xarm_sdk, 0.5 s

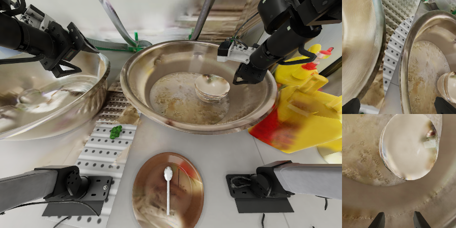R 312 -248 235, 46 0 -89, 77 -50 40, 36. L 332 270 291, 70 -21 -68, 25 -82 51, 92. Camera -17 -2 462, 60 -1 -80, -1 -100 1
right.set_servo_cartesian([312.0, -247.9, 235.2, 155.9, -13.3, 62.5])
right.set_gripper_position(330)
left.set_servo_cartesian([331.7, 270.1, 290.5, 143.1, -31.2, 38.3])
left.set_gripper_position(850)

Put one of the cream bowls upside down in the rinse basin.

right.set_servo_cartesian([331.1, -237.7, 179.0, 148.6, 0.1, 94.9])
right.set_gripper_position(320)
left.set_servo_cartesian([340.4, 188.8, 338.9, 108.9, -9.5, 55.0])
